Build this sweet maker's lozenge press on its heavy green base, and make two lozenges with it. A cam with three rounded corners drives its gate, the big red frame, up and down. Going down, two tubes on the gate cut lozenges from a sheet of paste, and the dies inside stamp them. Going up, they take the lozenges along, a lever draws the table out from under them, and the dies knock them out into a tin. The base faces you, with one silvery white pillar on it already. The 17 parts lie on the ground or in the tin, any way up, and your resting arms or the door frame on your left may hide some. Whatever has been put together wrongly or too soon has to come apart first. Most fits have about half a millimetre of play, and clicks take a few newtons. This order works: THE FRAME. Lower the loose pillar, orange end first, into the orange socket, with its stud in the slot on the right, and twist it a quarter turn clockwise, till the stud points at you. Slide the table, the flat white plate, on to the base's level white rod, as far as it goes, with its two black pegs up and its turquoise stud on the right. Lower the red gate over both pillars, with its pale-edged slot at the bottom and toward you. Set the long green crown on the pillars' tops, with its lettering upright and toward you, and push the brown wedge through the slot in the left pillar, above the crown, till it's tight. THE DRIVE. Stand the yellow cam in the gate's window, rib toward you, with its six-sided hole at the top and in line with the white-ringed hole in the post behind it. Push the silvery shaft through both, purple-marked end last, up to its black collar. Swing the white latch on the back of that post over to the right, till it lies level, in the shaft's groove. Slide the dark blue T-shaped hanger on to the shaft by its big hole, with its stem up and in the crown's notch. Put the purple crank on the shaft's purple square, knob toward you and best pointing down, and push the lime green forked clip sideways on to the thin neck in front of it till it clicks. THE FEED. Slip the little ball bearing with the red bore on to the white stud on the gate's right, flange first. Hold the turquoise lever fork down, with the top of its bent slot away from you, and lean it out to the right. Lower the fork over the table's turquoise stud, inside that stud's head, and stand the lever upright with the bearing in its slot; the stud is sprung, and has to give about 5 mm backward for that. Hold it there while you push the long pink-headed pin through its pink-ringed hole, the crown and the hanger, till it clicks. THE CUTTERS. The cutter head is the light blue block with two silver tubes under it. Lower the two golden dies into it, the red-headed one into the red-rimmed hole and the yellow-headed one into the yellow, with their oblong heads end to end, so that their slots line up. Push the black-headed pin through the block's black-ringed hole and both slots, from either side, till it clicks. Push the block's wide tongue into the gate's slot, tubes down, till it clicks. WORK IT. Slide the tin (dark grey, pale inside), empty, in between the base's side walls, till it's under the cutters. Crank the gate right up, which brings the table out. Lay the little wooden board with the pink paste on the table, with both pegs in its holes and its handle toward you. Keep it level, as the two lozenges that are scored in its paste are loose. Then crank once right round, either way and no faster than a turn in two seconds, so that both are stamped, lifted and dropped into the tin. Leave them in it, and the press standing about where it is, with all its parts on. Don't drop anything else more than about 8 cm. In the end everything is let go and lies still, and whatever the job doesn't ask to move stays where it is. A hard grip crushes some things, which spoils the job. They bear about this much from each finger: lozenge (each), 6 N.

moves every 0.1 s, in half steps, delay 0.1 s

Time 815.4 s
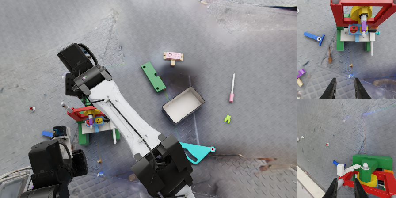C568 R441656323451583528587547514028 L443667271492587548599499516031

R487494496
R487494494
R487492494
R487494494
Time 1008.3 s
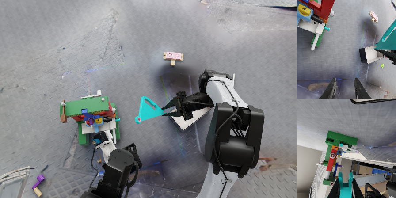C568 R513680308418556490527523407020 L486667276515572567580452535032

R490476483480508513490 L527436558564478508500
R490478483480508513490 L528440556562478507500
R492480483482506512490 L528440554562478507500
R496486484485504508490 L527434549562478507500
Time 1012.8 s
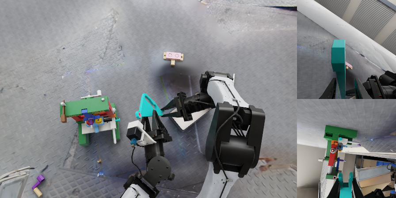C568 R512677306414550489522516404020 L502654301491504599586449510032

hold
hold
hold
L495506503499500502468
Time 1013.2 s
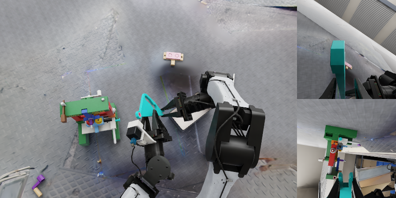C568 R512677306414550489522516404020 L502653301491504600586449510032

L493508504499500502468
L495506503500500500488
L498504499500502500493
L498502499500500500493
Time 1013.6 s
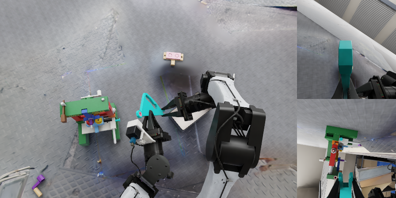C568 R512677307414550489521516404020 L502654302491504599586450510008

L498502499500500500493
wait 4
R499500498498500499514
R499500498498500499514
R499500498498500499512
hold
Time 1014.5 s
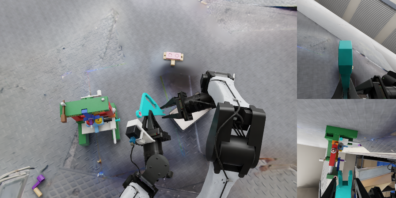C568 R512677307414550489521516404032 L501655302491505599586450510008

L501496496
L501496496
L501498496
L501496498
L502494499
L502494499
L502494499
L500496500
L500496500
L500496500
L500496500
L500496500
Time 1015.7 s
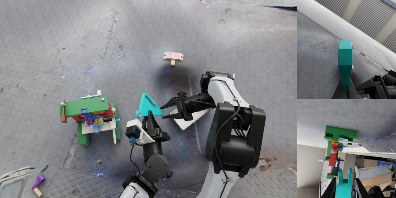C568 R512677307414550489521515403032 L501655302491505599586451510008

L500496500
L500496500
hold
R518490503
R536482504
R550472508
R560468509
R545482502 L490502505496498513492
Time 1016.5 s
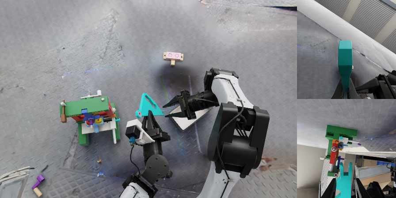C568 R516674308414551490521516404032 L501655302491505599586450510008

R524492495 L480506511492496527492
R509500492 L472508517487496538492
R505500497 L465512519485496546492
R506502502 L465510521484496548492
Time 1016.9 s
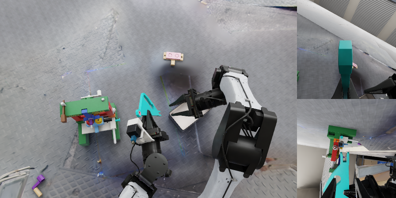C568 R520672308414550490521515403032 L499656303489507599591460513008

R506502502 L469510520482496549492
R504502501 L471510521481498551492
L471508521481500551492
R480506503512490503500 L469508520480500548492
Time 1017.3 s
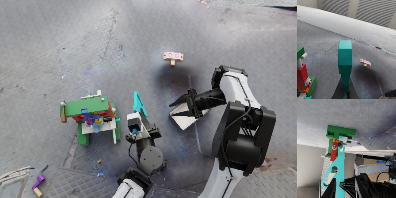C568 R520672307414550488522515404032 L493658305484511598597482518008

R461516506522480504500 L467508520480500548492
R446524506530472504500 L469506520480500548492
R433526508536468506500 L468506518480500548492
R433526508540468507500 L466508517478500548492
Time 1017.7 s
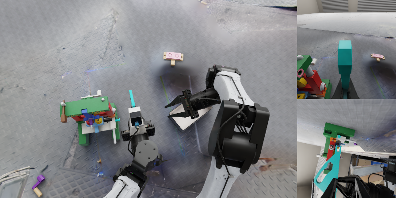C568 R515674307415550483531522407032 L488660307480516597598506520008

R437526509541470510500 L466506517478502548492
R437526509542472512500 L471512513484502535492
R436528507542472514500 L478516510490502522492
R437526503539474515500 L484520506495502511492
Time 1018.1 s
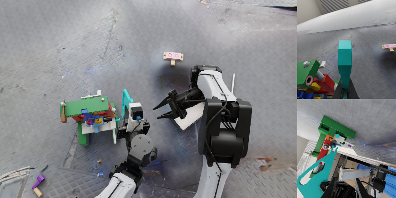C568 R506678306417551477546538420032 L482662309476520595594527519008

R442524500535476514500 L486526504496502507492
R450520500529480515500 L487530502497502503492
R466512503521488512500 L489532501495502503492
R472510504518492511500 L491528502
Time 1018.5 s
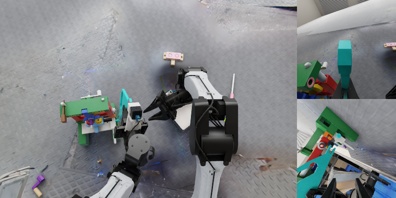C568 R498681305419552472555550433032 L481663309476520595594530518008

R474508503516494511500 L491524504
R473508501516494511500 L491526502
R471508498513492512500 L489528501
R471508500513492512500 L489528501
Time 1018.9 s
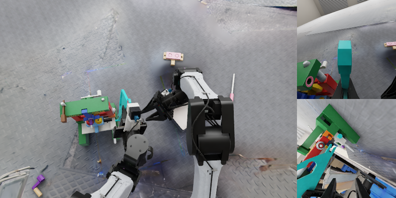C568 R495683305419552472557555439032 L480664310476520595594530517008

R471508500513494512500 L489526501
R472506502514494510500 L492526500
R478502504512498510500 L492524500
R484500504508500509500 L494520500
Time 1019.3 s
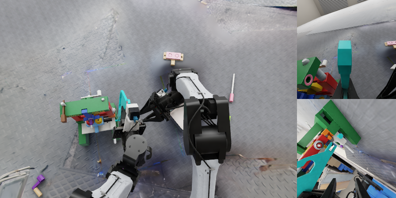C568 R493684304420552470559559444032 L480665310476520595594530517008

R488500505506502508500 L494520500
R489498503504502507500 L494520500
R489498503504502507500 L494520500
R489498503504502507500 L494518500
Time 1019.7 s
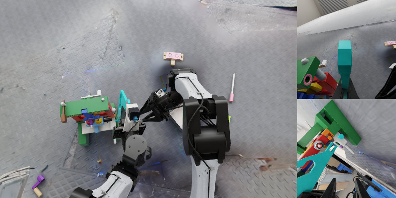C568 R492684304420552470559560446032 L479666310476520595594530517008

R491498504504502507500 L496510499
R493496502503500505500
R497496503
hold
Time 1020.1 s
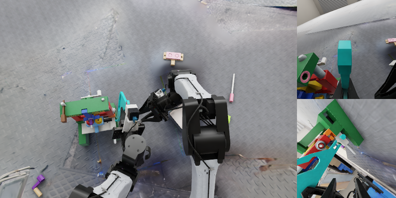C568 R491684305418550471557562446032 L479668310476522595594531517008

hold
hold
L498504501
L498508501
L496512501
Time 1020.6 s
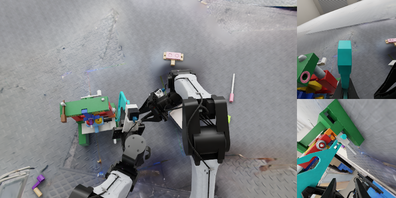C568 R491684305418549471556563446032 L479668310476521595594531517008

L496512501
L496510501
L496508501
L496508501501500498492
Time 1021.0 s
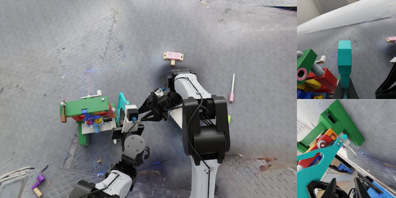C568 R491684305418549472556563447032 L478670310476522595594531517008

L496510501
L496510501
L496510501501500496492
L496506499
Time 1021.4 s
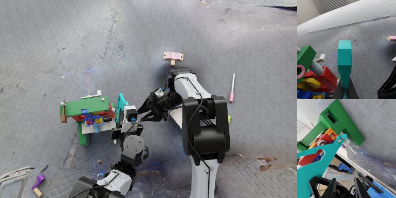C568 R491684305418549471556563446032 L477672310476522595594531517008

hold
hold
hold
hold
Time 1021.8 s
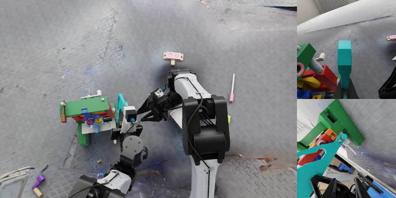C568 R491684305418549471556563446032 L477673310476522595594531516008

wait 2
L498504501
L496508501501500496492
L496512501
L496512501502500494492
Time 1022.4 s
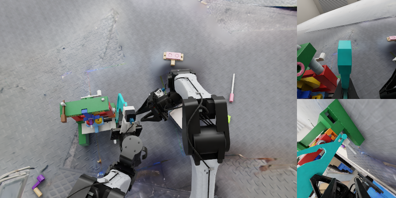C568 R491684305418549471556563446032 L476673310476522595594529517008

L498510501502500494492
L498510501502500494492
L497506503502500494492
L494506507502500492492
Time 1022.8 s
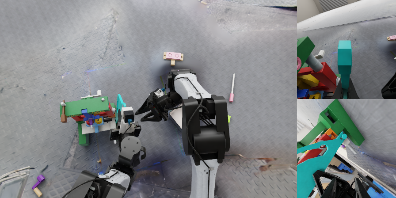C568 R491684305418549471556563446032 L476675310477522595595527517008

L493502509502500492492
L493500510505502491492
L493496509505502491492
L494494507505502489492
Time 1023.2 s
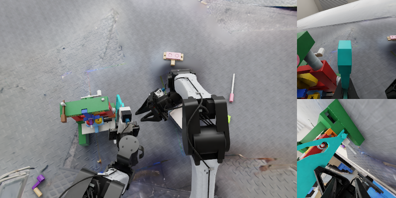C568 R491684305418549471556563446032 L474677310477523595595525517008

L496492507505500491492
L498492508504500493492
L500492508
L500492508
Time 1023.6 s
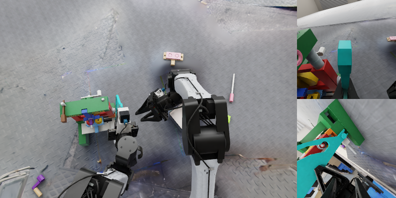C568 R491684305418549471556563446032 L474677310478523595596522517008

L500492508
L498492508
L500492508
L500492508
L500492508
L500492508
L500492508
L500492508
L500492508
L500490508
L501490511505502495492
L501488513505502495492
L500488515506502493492
L501488513506502493492
L501488513505502495492
L501488513505502495492
L502488513505502495492
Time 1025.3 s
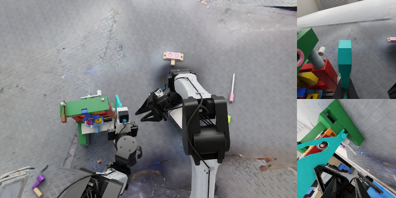C568 R491684305418549471557563446032 L473677310478523595596521517008

L502488513505502495492
L502488513505502495492
L502488513505502495492
L501488513505502495492
L502488513505502495492
L502488513505502495492
L502488513505502495492
L502488513505502495492
L502488513505502497492
L504488509505502495492
L505488505505502495492
L506488502504502495492
L504488499504502495492
L504488499504502495492
L506488500
L506488500
L506488500
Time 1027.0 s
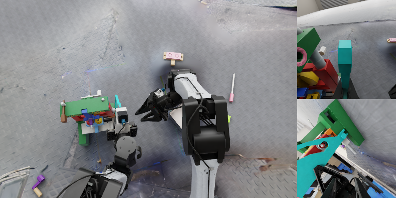C568 R491684305418549471557563446032 L473677310478523595596519518008

L506488500
L506490500
L506490502
L506490502
L506490502
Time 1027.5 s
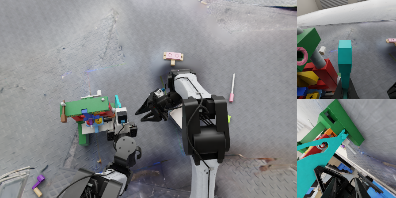C568 R491684305418549471557563446032 L473677310479523595597518517008

L504492501
L501492502
L499494502
L499494502
L501494502
L499494502
L499494502
L499494502
L499494502
L499496502
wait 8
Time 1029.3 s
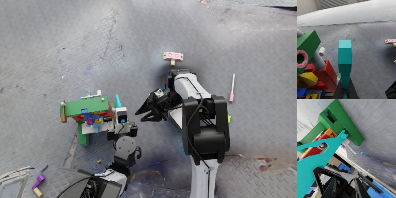C568 R491684305418549471557563446032 L474676310479523595597517517008

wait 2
L501500502
L501500504
L500502506502500501492
L498504506
L499506504
L501510502
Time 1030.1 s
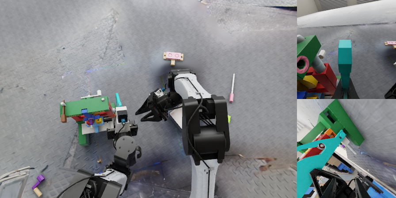C568 R491684305418549471557563446032 L474675311480521596597517517008

L501512502
L501512502
L501512502
L500512500
L500512500
L502510501
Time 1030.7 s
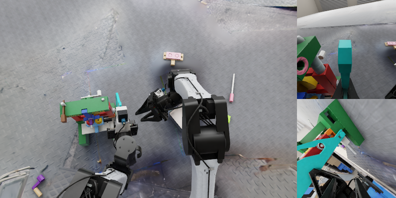C568 R491684305418549471557563446032 L474675311479520596597517517008

L502508501
L500506500
L500504500
L500504500
L500504500
L500504500
L500504500
L500504500
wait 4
L496504499499500498492
L495506496500500494492
L491506495500500492492
L489508495501500488492
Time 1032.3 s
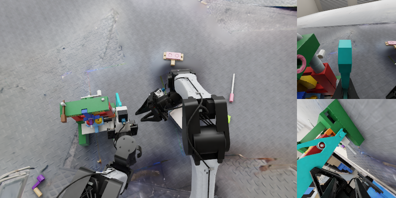C568 R491684305418549471557563446032 L474675311479521596597517518008

L491506495501500490492
L493504494500500492492
L495502495502500494492
L495502495502500494492
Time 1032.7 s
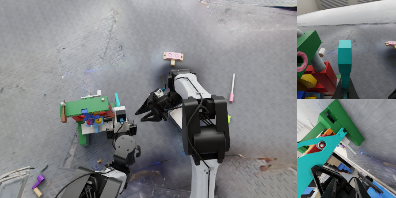C568 R491684305418549471557563446032 L473676311479522595597515518008

L495502495
L497500495
L499500496
L501500496
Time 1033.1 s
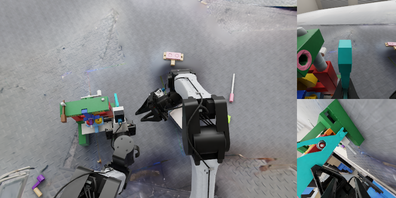C568 R491684305418549471557563446032 L472676311479522595598513518008

L501502496
hold
hold
hold
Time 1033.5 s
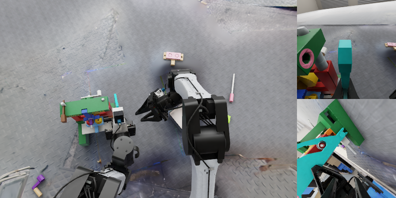C568 R491684305418549471557563446032 L472676311480521596598512518008

hold
L501502498
L499502496499502498492
L495500496499502496492
L493500496500504494492
L490500497500504492492
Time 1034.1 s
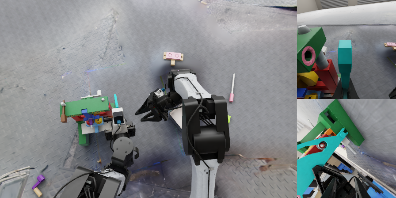C568 R491684305418549471557563446032 L472676310480521596598511518008

L488500499501502490492
L488498499501502488492
L486498498501502488492
L486498498501500488492
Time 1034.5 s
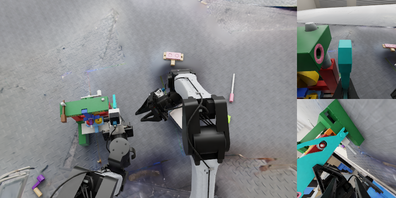C568 R491684305418549471557563446032 L471676310483521596599505516008

L486498498499500489492
L490498499500500494492
L492498498
L494498498
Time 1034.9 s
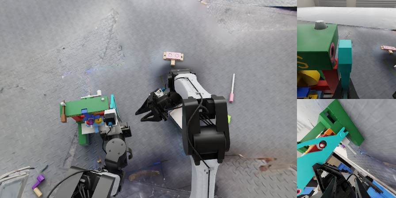C568 R491684305418549471557563446032 L469676310485521597599501515008

L494498498
L496498499
L496498499
L496498499
L496498499
L496498499
hold
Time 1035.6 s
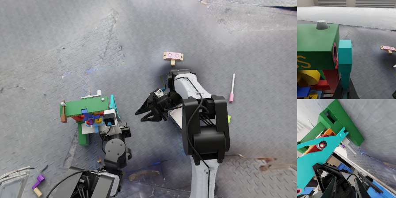C568 R491684305418549471557563446032 L469676310485521597599500515008

hold
hold
L496498501
hold
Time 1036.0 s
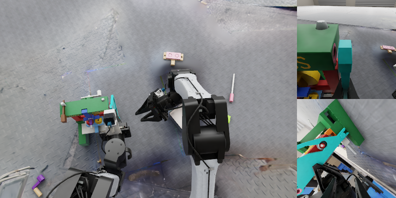C568 R491684305418549471557563446032 L469676310486522597599500515008

L496498501
L496496501
L493496502
L491494502
L493494502
L494496500
L496494501
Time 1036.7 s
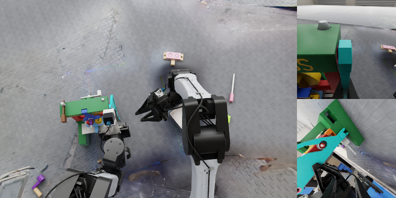C568 R491684305418549471557563446032 L469676310486523596599500515008

L498494501
L498496501
L498496501
L498496501
L498494501
L498496501
L498496501
L498496501
L498496501
L498496501
L499496502
L500496500
R529492502511502491510 L500494500
R557486506522504481510 L500494500
R557482504522502481506 L500494500
R575470515532504476500 L500494500
